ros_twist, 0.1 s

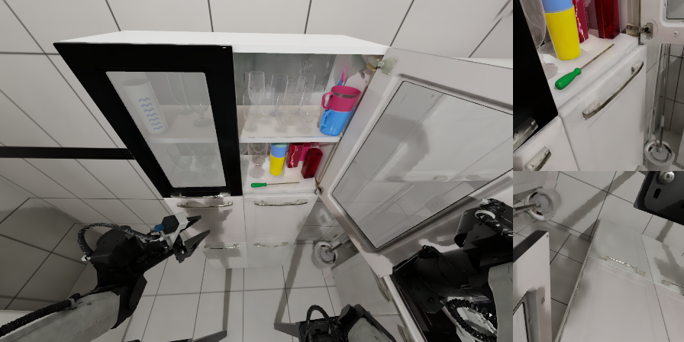R 85 -354 173, 8 -11 -99, -32 94 -13, 15. L 275 113 133, 56 -81 -17, -83 -55 -11, 51. Camera 54 -21 582, 69 -9 -72, -11 -99 2

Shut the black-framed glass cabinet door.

right_twist: {linear: {x: -0.081, y: -0.213, z: 0.084}, angular: {x: -0.35, y: -0.44, z: -0.64}}
right_gripper: {position: 0.015}
left_twist: {linear: {x: 0.000, y: 0.000, z: 0.000}, angular: {x: 0.00, y: 0.00, z: 0.00}}
left_gripper: {position: 0.052}
